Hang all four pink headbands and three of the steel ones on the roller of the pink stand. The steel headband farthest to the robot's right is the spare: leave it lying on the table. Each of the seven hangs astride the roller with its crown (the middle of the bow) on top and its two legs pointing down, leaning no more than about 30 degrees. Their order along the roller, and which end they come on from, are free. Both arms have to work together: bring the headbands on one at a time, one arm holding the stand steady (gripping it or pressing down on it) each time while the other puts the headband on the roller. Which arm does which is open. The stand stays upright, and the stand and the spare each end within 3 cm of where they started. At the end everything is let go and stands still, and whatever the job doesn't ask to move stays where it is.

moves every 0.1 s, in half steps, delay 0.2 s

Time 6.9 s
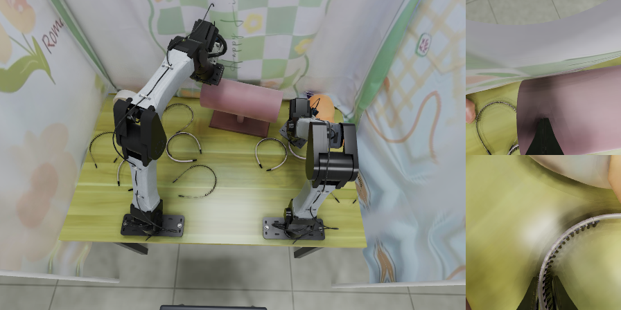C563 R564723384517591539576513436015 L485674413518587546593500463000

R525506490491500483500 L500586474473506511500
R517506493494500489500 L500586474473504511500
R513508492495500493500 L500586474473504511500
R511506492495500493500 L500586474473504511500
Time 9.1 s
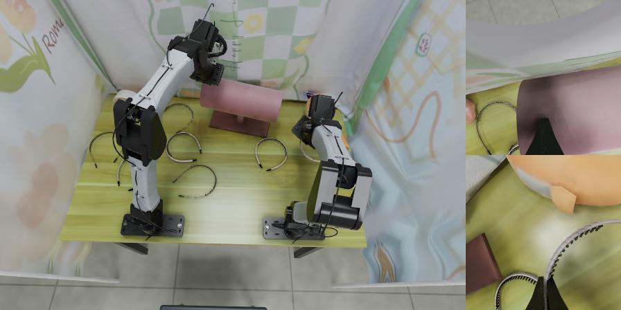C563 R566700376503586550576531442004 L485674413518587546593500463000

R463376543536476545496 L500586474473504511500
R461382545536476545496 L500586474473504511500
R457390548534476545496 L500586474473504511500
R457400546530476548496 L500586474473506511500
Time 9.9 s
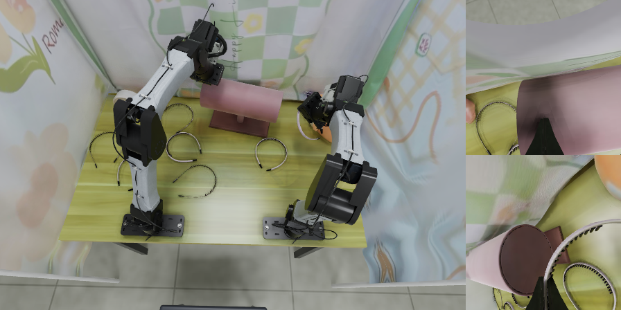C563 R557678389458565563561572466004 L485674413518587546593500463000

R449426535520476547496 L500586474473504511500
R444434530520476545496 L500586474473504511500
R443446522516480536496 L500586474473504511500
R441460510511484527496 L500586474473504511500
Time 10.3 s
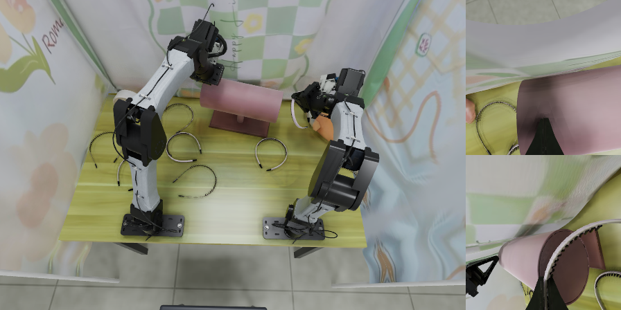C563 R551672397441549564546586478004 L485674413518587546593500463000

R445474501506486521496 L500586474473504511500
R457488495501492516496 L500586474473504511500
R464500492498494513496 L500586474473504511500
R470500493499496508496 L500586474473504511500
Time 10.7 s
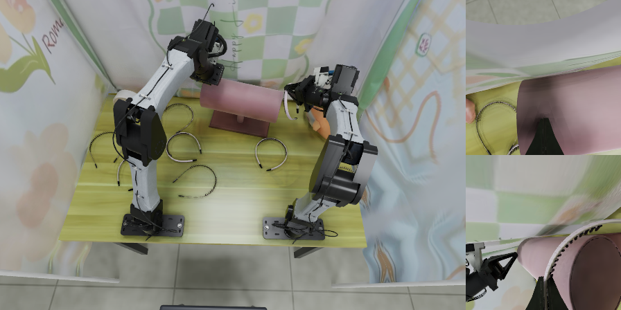C563 R545669400433540563540591485004 L485674413518587546593500463000

R475500494499496506496 L500586474473504511500
R477500496 L500586474473504511500
R477500496 L500586474473504511500
R481500495 L500586474473504511500
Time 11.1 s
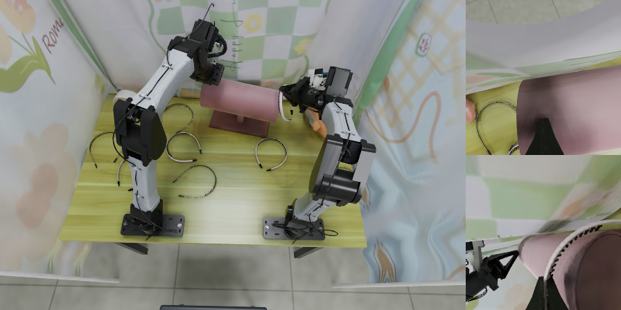C563 R541671400431539562538591485004 L485674413518587546593500463000

R487498494 L500586474473504511500
R491494495 L500586474473504511500
R491492495 L500586474473504511500
R491490495 L500586474473504511500
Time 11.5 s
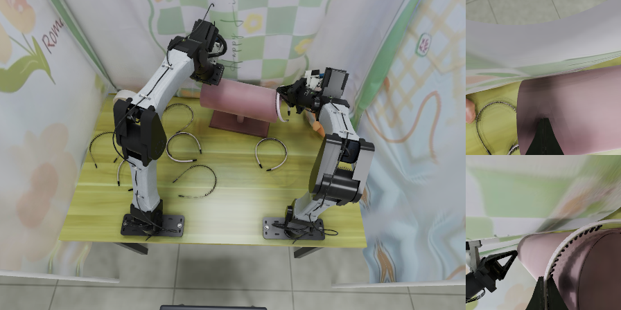C563 R540672400431539561537591484004 L485674413518587546593500463000

R493490495 L500586474473504511500
R493490493 L500586474473504511500
R493490495 L500586474473504511500
R493490495 L500586474473504511500
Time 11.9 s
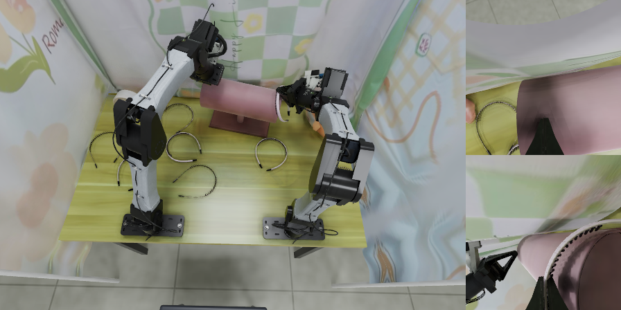C563 R540672400431539561537591484004 L485674413518587546593500463000

R495488497 L500586474473504511500
R497488494 L500586474473504511500
R497488494 L500586474473504511500
R497490496 L500586474473504511500
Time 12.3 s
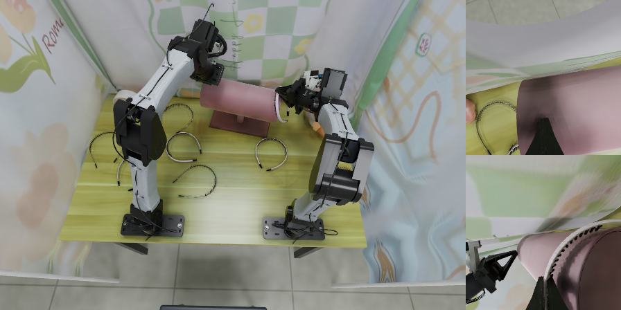C563 R539672400431539561537592483004 L485674413518587546593500463000

R499490496 L500586474473504511500
R500492498 L500586474473504511500
R500496500 L500586474473504511500
L500586474473504511500
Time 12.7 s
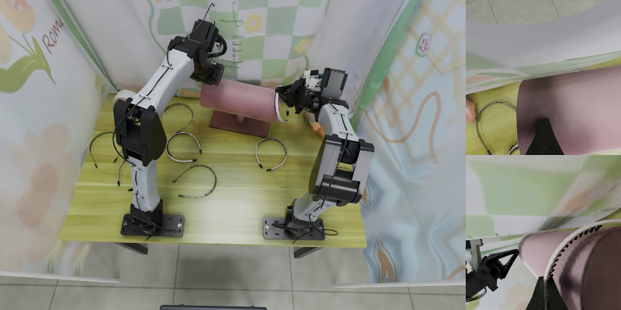C563 R539671400431538561536592485004 L485674413518587546593500463000

L500586474473504511500
L500586474473504511500
R481500505 L500586474473504511500
R459502509 L500586474473504511500
R443506512497502496496 L500586474473506511500
R442508514495504493496 L500586474473504511500
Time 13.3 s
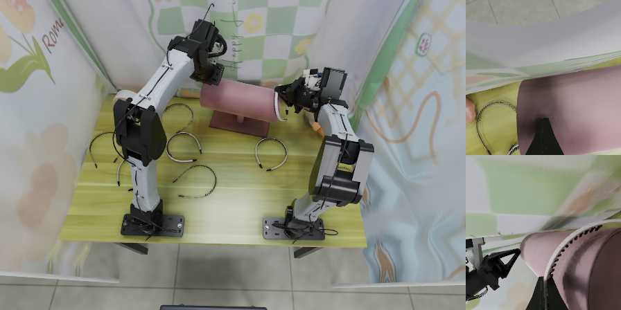C563 R536670400430537561537592488004 L485674413518587546593500463000

R440506518493506483496 L500586474473504511500
R441502520494506477496 L500586474473504511500
R444496530496508474496 L500586474473504511500
R445494536500508476496 L500586474473504511500
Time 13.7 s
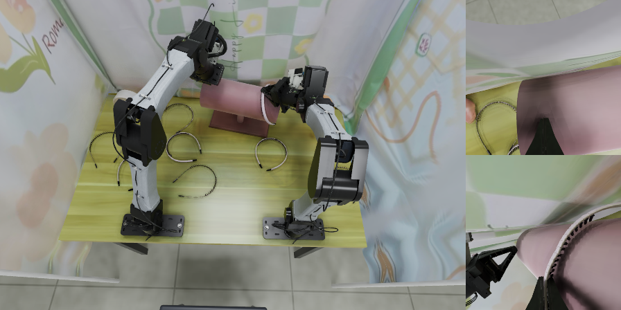C563 R524673400431544558543589484005 L485674413518587546593500463000

R470498536501508484496 L500586474473504511500
R493502532500508490496 L500586474473504511500
R506500525499508494514 L500586474473504511500
R506498523499508496511 L500586474473504511500
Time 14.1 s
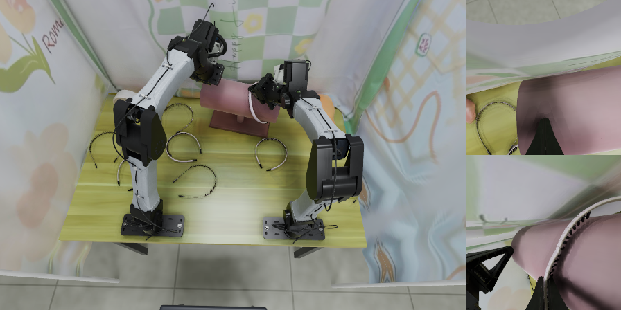C563 R516673402436550558551584484005 L485674413518587546593500463000

R504498524499506496508 L500586474473504511500
R505504519499506496500 L500586474473504511500
R505504515 L500586474473504511500
R504504510 L500586474473504511500
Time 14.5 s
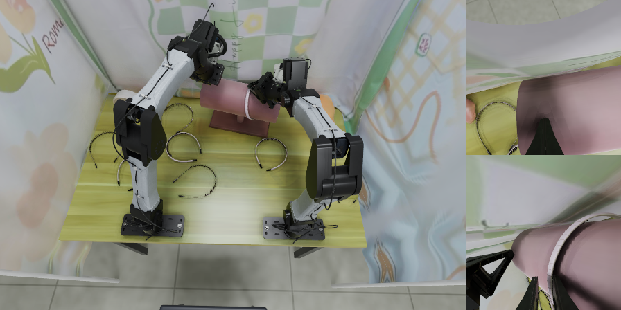C563 R517672403437551559552584483015 L485674413518587546593500463000

R499504508495500485507 L500586474473504511500
R497502507491498471507 L500586474473504511500
R497502507493496459500 L500586474473504511500
R497504507496494454500 L500586474473504511500
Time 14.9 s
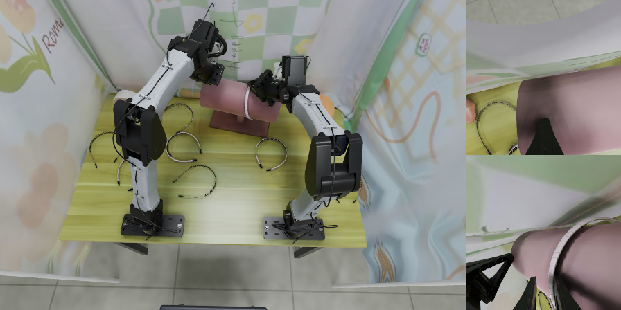C563 R516672404440557557556580478022 L485674413518587546593500463000

R501502508498494454500 L500586474473504511500
R503502508500494453500 L500586474473504511500
R513498506501494461500 L500586474473504511500
R523496504503494469500 L500586474473504511500
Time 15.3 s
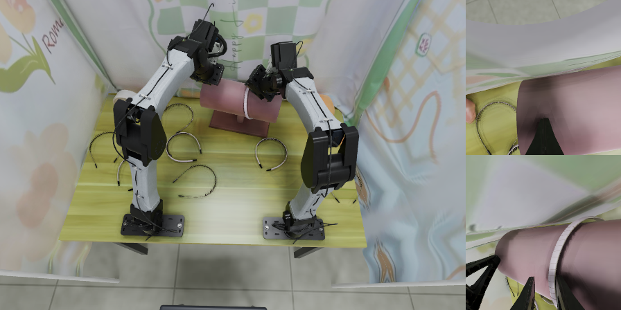C563 R515672404454573551573564475022 L485674413518587546593500463000

R536496500505496481500 L500586474473504511500
R542496497504496489500 L500586474473504511500
R536466488503496493500 L500586474473504511500
R533432480 L500586474473504511500
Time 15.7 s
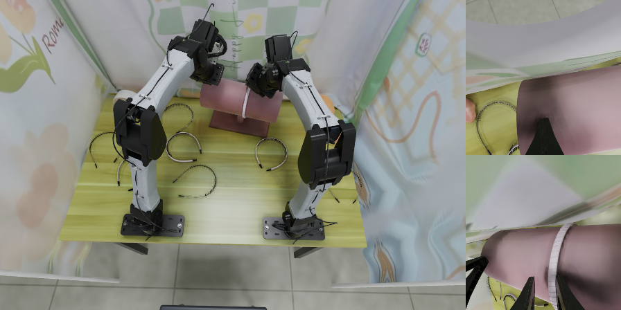C563 R517672404461578549580555477022 L485674413518587546593500463000

R520430488508498499500 L500586474473504511500
R514448500512498500500 L500586474473504511500
R515474495508500501500 L500586474473504511500
R515480493 L500586474473504511500
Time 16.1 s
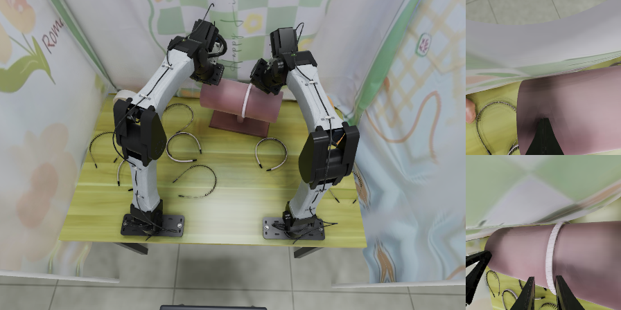C563 R520666402462579548581553477022 L485674413518587546593500463000

R515480493 L500586474473504511500
R515480493 L500586474473504511500
R511482492 L500586474473504511500
R505488493 L500586474473504511500
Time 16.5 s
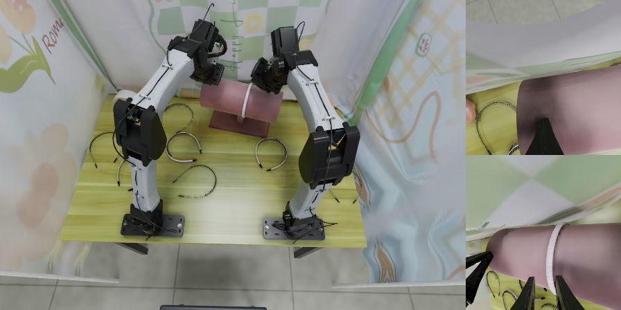C563 R521665403463578550581553477022 L485674413518587546593500463000

R501498496 L500586474473504511500
R500508498 L500586474473504511500
R500510498 L500586474473504511500
R498510498 L500586474473504511500
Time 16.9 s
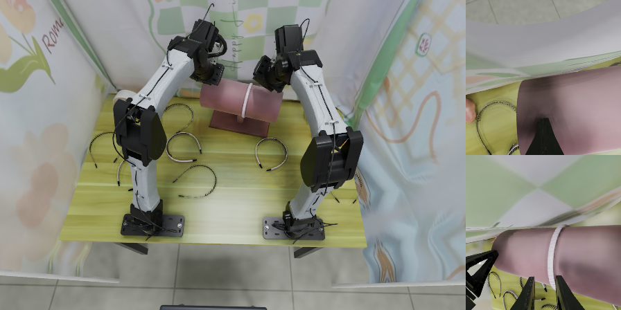C563 R522662402463577552581554479022 L485674413518587546593500463000

R498508498 L500586474473504511500
R498506498 L500586474473504511500
R498506498 L500586474473504511500
R500504500 L500586474473504511500
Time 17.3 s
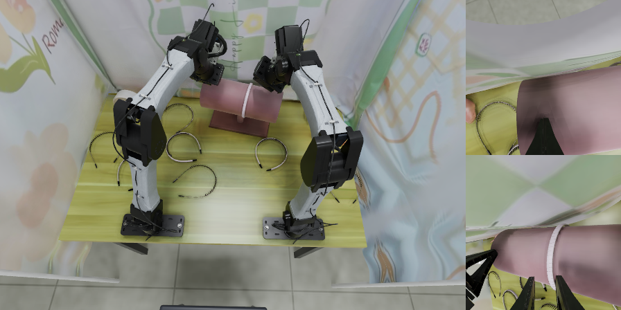C563 R522663402462577551581554478022 L485674413518587546593500463000

R500502500 L500586474473504511500
L500586474473504511500
L500586474473504511500
R503494473503502491500 L500586474473504511500
R509486444505504483500 L500586474473504511500
R512478439507504481500 L500586474473504511500
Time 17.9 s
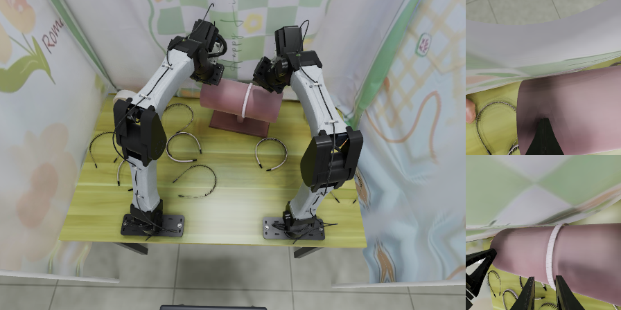C563 R522664401462578550581554478022 L485674413518587546593500463000

R515484434508504478520 L500586474473504511500
R523508433506504477520 L500586474473504511500
R526526437502504477509 L500586474473504511500
R529534442503504479500 L500586474473504511500
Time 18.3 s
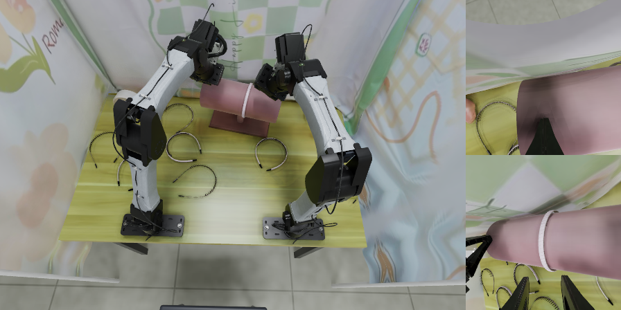C563 R524662389470579553585548478041 L485674413518587546593500463000

R531542446503504479500 L500586474473504511500
R532544448501502480500 L500586474473504511500
R532548452501502482500 L500586474473504511500
R535552453501502482500 L500586474473504511500
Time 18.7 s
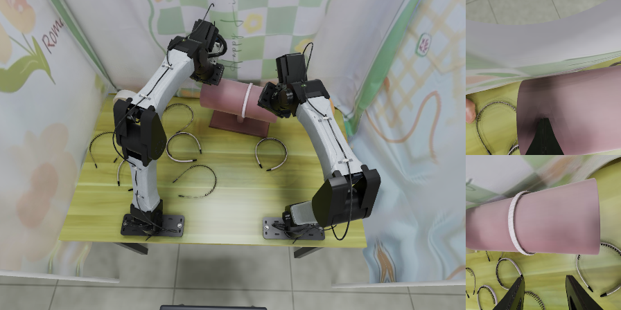C563 R530669379478582553588540475041 L485674413518587546593500463000

R535554455499502482500 L500586474473504511500
R540558459497502482500 L500586474473504511500
R540560463495502483500 L500586474473504511500
R545562464495504485500 L500586474473504511500
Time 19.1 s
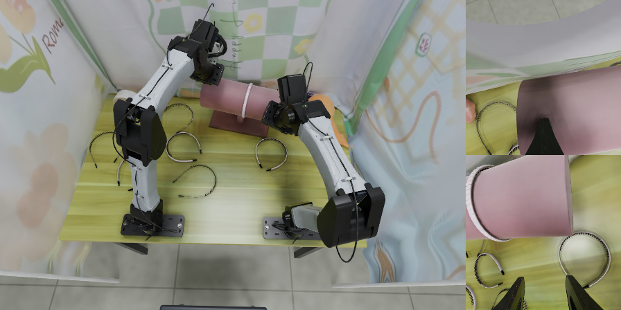C563 R534679371483584552591534475041 L485674413518587546593500463000

R546564470495504485500 L500586474473504511500
R546566472493504485500 L500586474473504511500
R544564472491504483500 L500586474473504511500
R545566476489504484500 L500586474473504511500
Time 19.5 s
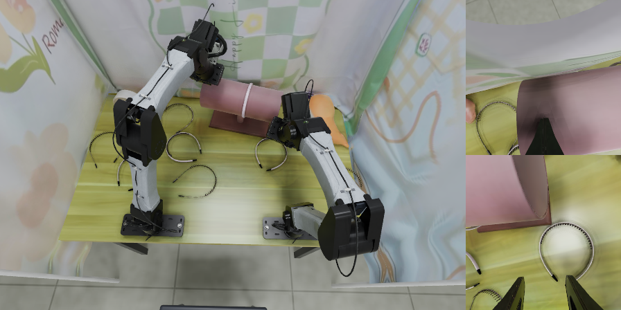C563 R540690365489587549592528472041 L485674413518587546593500463000

R546566482489504484500 L500586474473504511500
R544564486489506484500 L500586474473504511500
R533548490490504488500 L500586474473504511500
R530544495488504488500 L500586474473504511500
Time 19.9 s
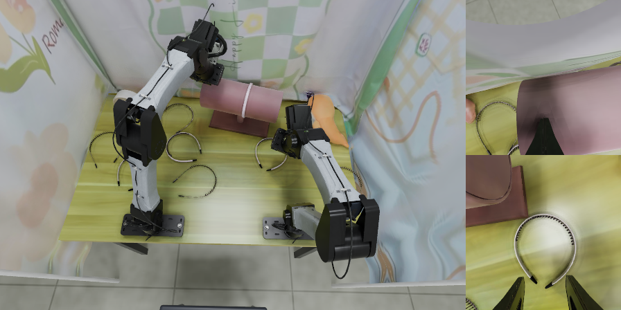C563 R546700361495589544593521469041 L485674413518587546593500463000

R527542502488504488500 L500586474473504511500
R527542502486504488500 L500586474473504511500
R524538500486504488500 L500586474473504511500
R522532500490504490500 L500586474473504511500
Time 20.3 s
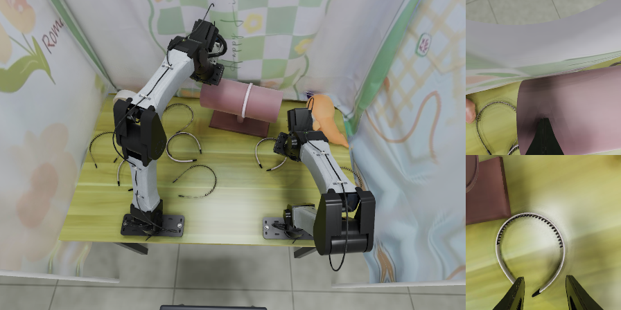C563 R549706361498592540593516467041 L485674413518587546593500463000

R520528499492504491500 L500586474473504511500
R518526497490504491500 L500586474473504511500
R518526499490504491500 L500586474473504511500
R518526501490504491500 L500586474473504511500
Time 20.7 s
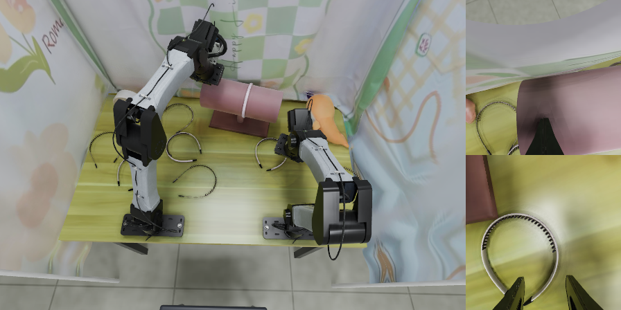C563 R551710361501593537593513465041 L485674413518587546593500463000

R516520499492502491500 L500586474473504511500
R514516498493502493500 L500586474473504511500
R512510498495502495500 L500586474473504511500
R510510498497502494500 L500586474473504511500
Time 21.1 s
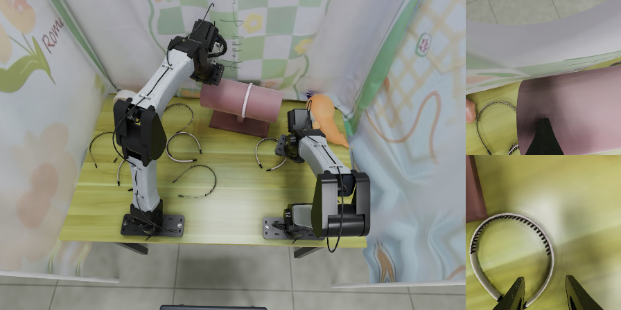C563 R552712361502594534593511464041 L485674413518587546593500463000

R508508501497502494500 L500586474473504511500
R508508499497502494500 L500586474473504511500
R506508499 L500586474473504511500
R504504499 L500586474473504511500
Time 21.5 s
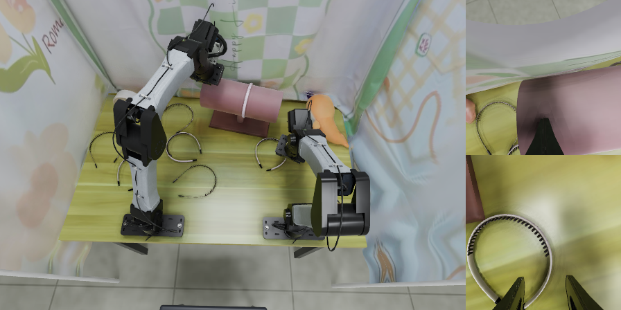C563 R553713361504594533593509463041 L485674413518587546593500463000

L500586474473504511500
L500586474473504511500
L500586474473504511500
L500586474473504511500
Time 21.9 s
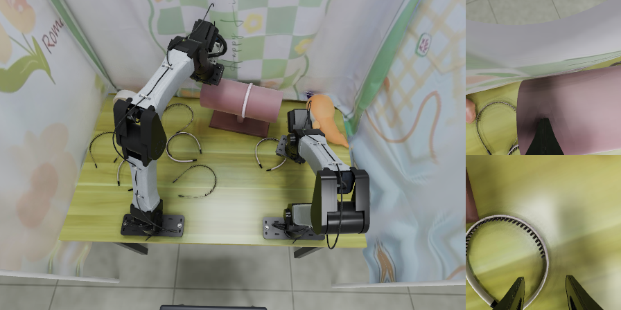C563 R554713361505594533592508463041 L485674413518587546593500463000

L500586474473504511500
R505520507488500500500 L500586474473504511500
R511540516478500500500 L500586474473504511500
R509544519476498500500 L500586474473504511500
R506526525486498500500 L500586474473504511500
R502510526494498501500 L500586474473504511500
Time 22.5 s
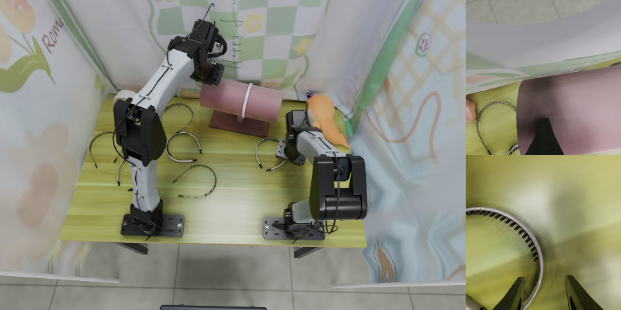C563 R555721360506598519592501462041 L485674413518587546593500463000

R502506526496500501500 L500586474473504511500
R502502524 L500586474473504511500
R501506518498500502500 L500586474473504511500
R502506510 L500586474473504511500
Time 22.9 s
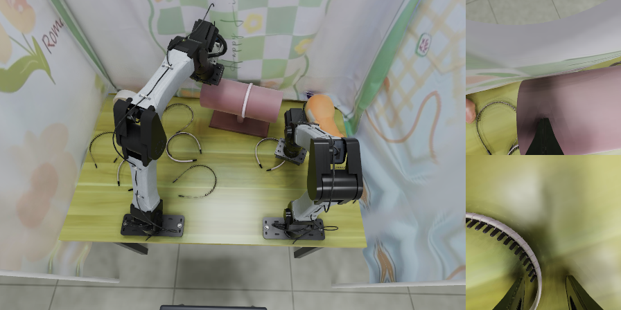C563 R555724362506599515593500463041 L485674413518587546593500463000

R501506506 L500586474473504511500
R501506504496500501460 L500586474473504511500
R501506504496500501460 L500586474473504511500
R502506500496500501484 L500586474473504511500
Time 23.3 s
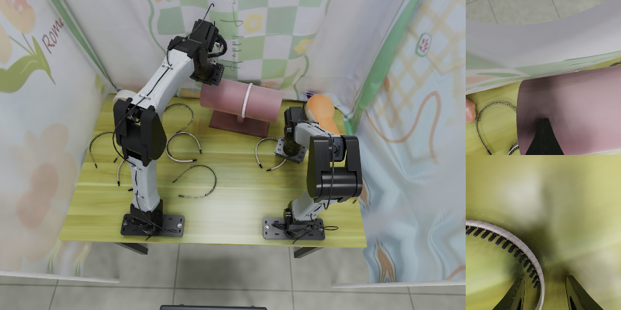C563 R555724363506599516593500463017 L485674413518587546593500463000

R502506500 L500586474473504511500
R502506500 L500586474473504511500
R502506500 L500586474473504511500
R502474500511500502497 L500586474473504511500
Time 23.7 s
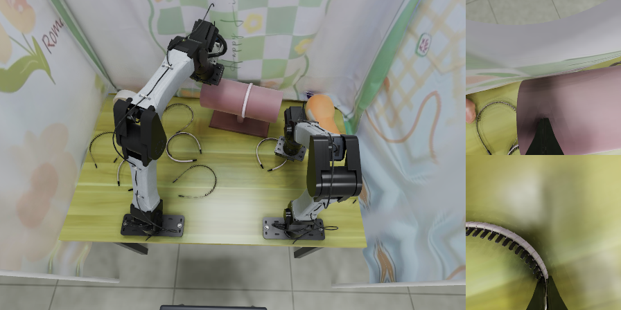C563 R555724363506599516593500463004 L485674413518587546593500463000

R502442502525500502497 L500586474473504511500
R494436491525488504497 L500586474473504511500
R489442486521476505497 L500586474473504511500
R475472462509466505497 L500586474473504511500
R463488448505460503497 L500586474473504511500
R447496442507458503497 L500586474473504511500
